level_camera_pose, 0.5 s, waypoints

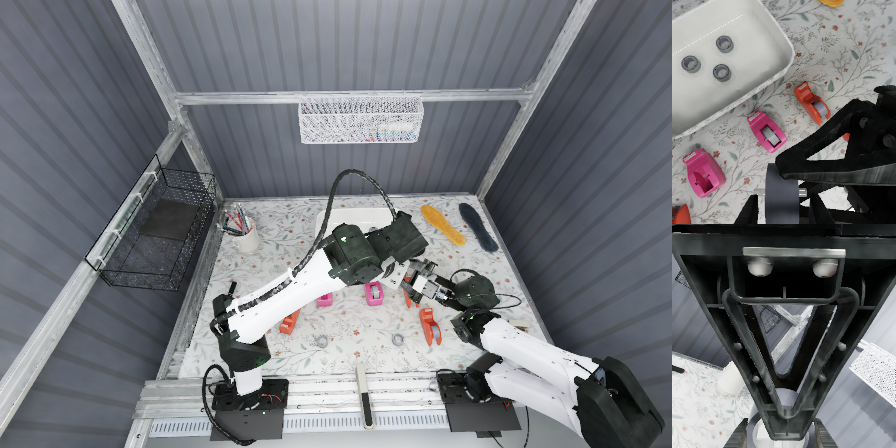R 126 578 342, -90 -25 37, 44 -59 67, 35. L 111 555 334, 32 81 50, 83 1 -55, 30. Camera 886, -1 77 63, 100 1 0
R532644335410475537544441567035 L528639334532581550583501445030

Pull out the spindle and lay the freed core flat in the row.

R532644335411474538546441567000 L526635331532581549583501445030
